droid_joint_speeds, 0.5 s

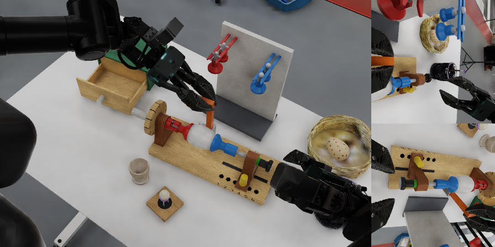R joints -44 -64 59 -88 -5 -15 38, 524 -218 141, 39 63 -67, 81 11 57, 43. L joints -69 34 -83 -66 49 6 -46, 570 3 158, 12 -84 -53, -99 -15 0, 14. Camera 18 -325 967, 47 34 -81, 59 -81 0

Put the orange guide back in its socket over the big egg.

[0.00, 0.00, 0.00, 0.00, 0.00, 0.00, 0.00, 0.54, -0.01, 0.01, 0.00, -0.02, 0.00, 0.03, 0.00, 1.00]
